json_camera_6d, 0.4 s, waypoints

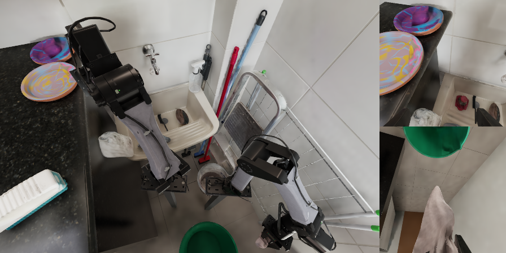R 283 438 663, -38 75 54, 65 63 -41, 22. L -260 -153 489, -56 -34 76, 78 -53 33, 69. Camera 1055, 2 -51 -86
{"right": {"position": [0.283, 0.438, 0.663], "rotation": [0.653, -0.199, 0.730, 0.655, 0.634, -0.412], "gripper": 0.022}, "left": {"position": [-0.260, -0.153, 0.489], "rotation": [-0.286, -0.776, -0.563, 0.779, -0.530, 0.334], "gripper": 0.069}}

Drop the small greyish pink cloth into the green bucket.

{"right": {"position": [0.220, 0.472, 0.643], "rotation": [0.578, 0.013, 0.816, 0.559, 0.722, -0.408], "gripper": 0.017}, "left": {"position": [-0.260, -0.153, 0.489], "rotation": [-0.285, -0.776, -0.563, 0.780, -0.529, 0.335], "gripper": 0.069}}
